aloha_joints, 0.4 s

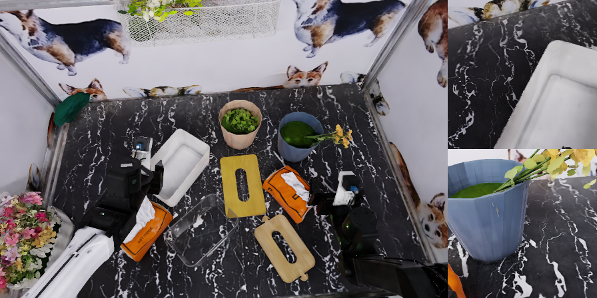R joints 0 86 7 64 3 3, 344 -306 94, 97 -3 -25, -4 -100 -4, 93. L joints -19 84 51 -2 -10 2, 412 193 162, 82 -9 -57, -20 -97 -13, 55. Camera 79 5 843, 47 -2 -88, -8 -100 -2
[-0.332, 1.468, 0.897, -0.042, -0.180, 0.037, 0.60, 0.007, 1.498, 0.128, 1.122, 0.050, 0.050, 1.00]

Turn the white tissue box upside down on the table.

[-0.419, 1.646, 1.297, -0.526, -0.170, 0.040, 0.54, 0.007, 1.498, 0.128, 1.122, 0.050, 0.050, 1.00]
